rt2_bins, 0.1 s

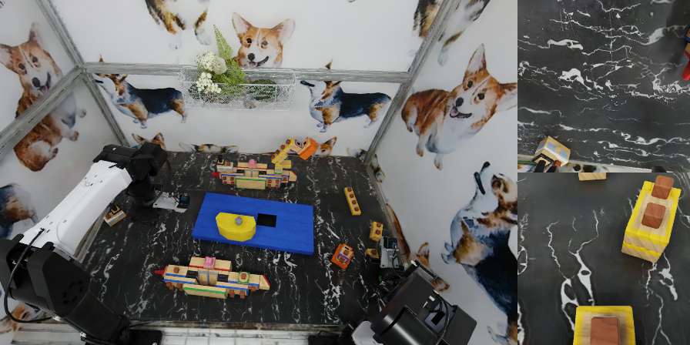R 255 -452 25, 80 -2 -60, -4 -100 -1, 32. L 298 257 195, 3 11 -99, -99 -13 -4, 53. Camera -49 -51 803, 65 0 -76, 2 -100 2

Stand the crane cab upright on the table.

0 128 128 124 127 128 128 255 128 144 143 122 113 147 107
